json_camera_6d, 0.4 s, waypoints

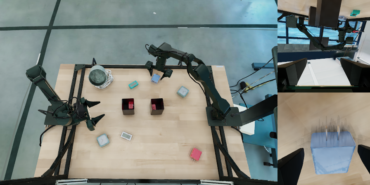R 124 -110 1181, -15 66 73, 90 40 -17, 70. L -210 91 916, 92 -33 22, -40 -77 49, 80. Camera 1056, 1 -41 -91
{"right": {"position": [0.124, -0.110, 1.181], "rotation": [0.405, -0.637, 0.656, 0.902, 0.396, -0.173], "gripper": 0.070}, "left": {"position": [-0.210, 0.091, 0.916], "rotation": [-0.006, 0.539, 0.842, -0.399, -0.774, 0.493], "gripper": 0.080}}

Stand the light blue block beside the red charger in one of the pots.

{"right": {"position": [0.124, -0.107, 1.184], "rotation": [0.407, -0.637, 0.655, 0.901, 0.400, -0.171], "gripper": 0.016}, "left": {"position": [-0.210, 0.091, 0.916], "rotation": [-0.007, 0.539, 0.842, -0.397, -0.774, 0.493], "gripper": 0.080}}
